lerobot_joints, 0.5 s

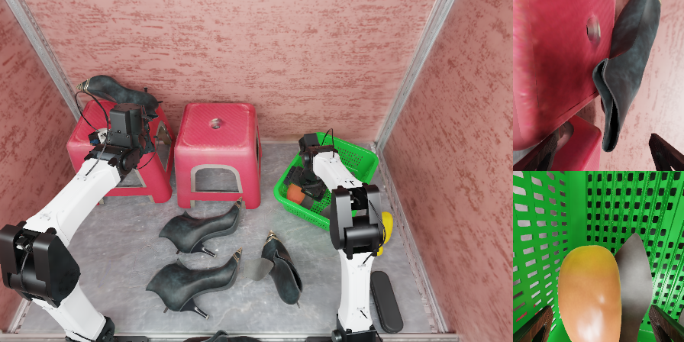R joints 7 125 102 -53 -5 36, 468 -230 57, 22 10 -97, -45 -88 -19, 88. L joints -13 99 91 -16 -24 -100, 522 259 308, 90 22 -38, 37 8 93, 89. Camera -121 -69 891, 63 -1 -78, 0 -100 1
{"right_j1.pos": 7.3, "right_j2.pos": 125.1, "right_j3.pos": 101.8, "right_j4.pos": -53.4, "right_j5.pos": -4.9, "right_j6.pos": 36.0, "right_grip.pos": 93, "left_j1.pos": -12.6, "left_j2.pos": 98.7, "left_j3.pos": 90.7, "left_j4.pos": -15.7, "left_j5.pos": -24.0, "left_j6.pos": -100.2, "left_grip.pos": 94}

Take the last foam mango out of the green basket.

{"right_j1.pos": 7.0, "right_j2.pos": 126.1, "right_j3.pos": 98.9, "right_j4.pos": -50.2, "right_j5.pos": -3.6, "right_j6.pos": 35.6, "right_grip.pos": 88, "left_j1.pos": -12.6, "left_j2.pos": 98.7, "left_j3.pos": 90.7, "left_j4.pos": -15.7, "left_j5.pos": -24.0, "left_j6.pos": -100.2, "left_grip.pos": 94}
